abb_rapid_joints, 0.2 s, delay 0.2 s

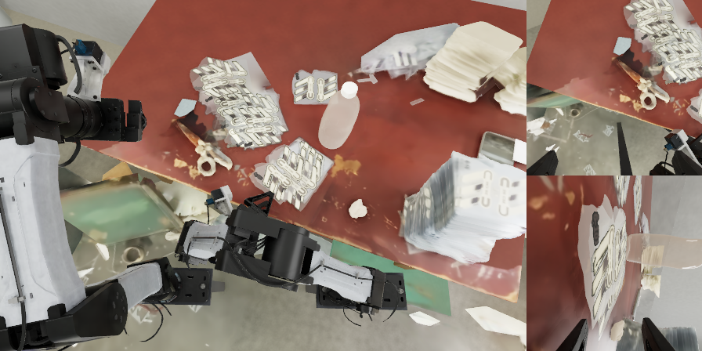R joints 76 134 78 -85 60 54, 205 -6 49, 75 -58 -31, 25 -18 95, 46. L joints 12 77 97 -83 6 12, 280 272 307, 46 -1 -89, -3 -100 0, 95. Camera 2 -6 807, 34 2 -94, 2 -100 -1
T_ROB_R: MoveAbsJ [76.5,134.2,77.9,-85.0,60.2,54.1], vmax, fine, tool0;
T_ROB_R: g_MoveTo 46.0;
T_ROB_L: MoveAbsJ [12.3,77.4,96.8,-82.9,6.4,12.2], vmax, fine, tool0;
T_ROB_L: g_MoveTo 94.6;

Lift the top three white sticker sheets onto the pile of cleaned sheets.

T_ROB_R: MoveAbsJ [76.0,134.7,77.0,-82.9,61.2,53.3], vmax, fine, tool0;
T_ROB_R: g_MoveTo 44.7;
